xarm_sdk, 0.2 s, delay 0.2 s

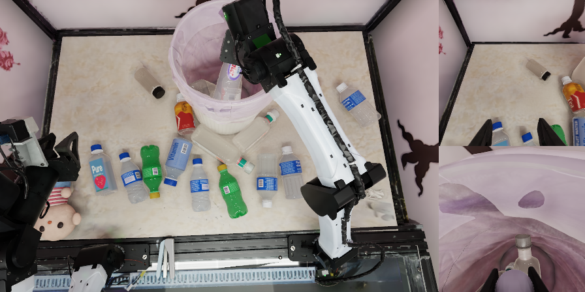R 521 -66 244, 67 9 -74, -14 -96 -25, 31. L 293 323 270, 87 0 -49, 0 -100 0, 45. Camera 155 -2 759, 22 -1 -98, -4 -100 1
right.set_servo_cartesian([520.6, -65.6, 243.8, -161.4, -39.0, -20.1])
right.set_gripper_position(283)
left.set_servo_cartesian([292.8, 322.9, 269.5, -179.8, -60.5, -0.4])
left.set_gripper_position(416)

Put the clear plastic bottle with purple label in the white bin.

right.set_servo_cartesian([521.6, -59.2, 194.6, -166.3, -35.3, -18.3])
right.set_gripper_position(0)
left.set_gripper_position(419)
